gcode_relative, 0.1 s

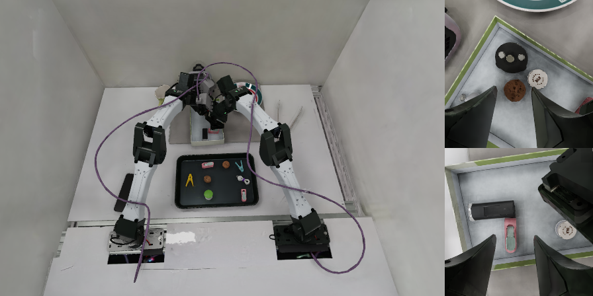R 486 20 77, 7 67 -74, 100 -8 2, 47. L 587 46 65, 43 -63 -65, -82 -57 1, 41. Camera -160 4 969, 50 -2 -87, -3 -100 1

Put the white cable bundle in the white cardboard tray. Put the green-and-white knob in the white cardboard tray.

T1 G91 G1 X-6.5 Y-1.0 Z11.0 A0.7 B-0.1 C-0.9 S47.0
T2 G91 G1 X-4.4 Y0.2 Z6.8 A-0.1 B0.2 C0.5 S39.6
